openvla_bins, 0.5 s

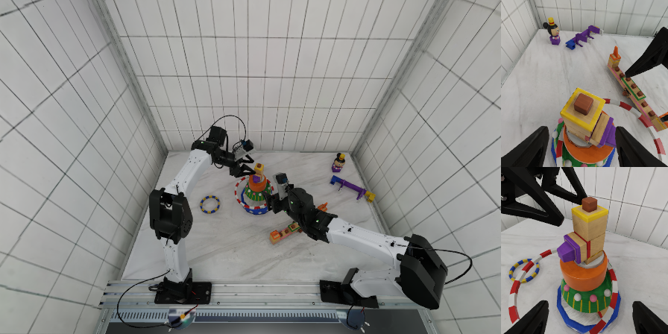R 86 90 799, -47 -41 78, 87 -37 33, 73. L 6 -1 824, 86 26 44, 10 76 -64, 57. Camera 893, 0 -65 -76

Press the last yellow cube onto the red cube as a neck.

128 128 128 128 128 128 202 128 128 127 129 128 127 155
